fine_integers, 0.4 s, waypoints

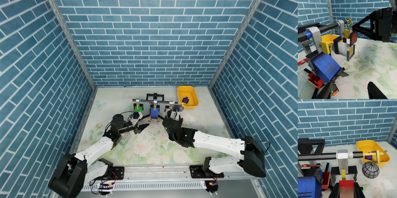R 294 -99 237, 97 -12 -21, -13 -99 -1, 21. L 253 69 195, 39 -90 -16, -92 -40 0, 55. Camera -127 61 877, 64 -2 -77, -2 -100 1
29444,-9915,23721,23862,-1617,19218,2102,25324,6913,19501,16446,-10818,14038,5473

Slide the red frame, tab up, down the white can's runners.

29879,-9352,22811,24123,-1136,19156,0,25309,6909,19483,16445,-10823,14025,5456
